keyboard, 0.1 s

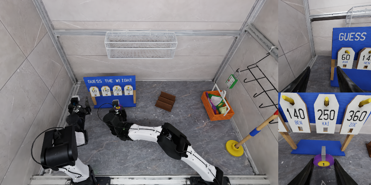R -127 776 521, -8 24 97, 100 -2 9, 45. L -336 693 525, -15 -8 98, 99 3 16, 62. Camera 891, 1 77 64, 100 -1 0

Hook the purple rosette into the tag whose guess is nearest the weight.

R> w3 x45 L> x1
